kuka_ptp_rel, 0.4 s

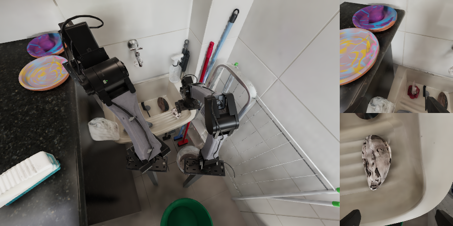R joints 17 100 64 -43 1 -2, 324 -46 255, 16 5 -99, 33 -94 0, 87. L joints 42 73 130 -85 0 -1, 183 314 707, 65 59 -49, 67 -74 0, 69. Camera -182 39 1055, 51 1 -86, 6 -100 2

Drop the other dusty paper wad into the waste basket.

R: PTP_REL {A1 2.41, A2 3.86, A3 5.66, A4 -0.88, A5 0.29, A6 0.90}
R: GRIP(82.0)
L: GRIP(69.3)
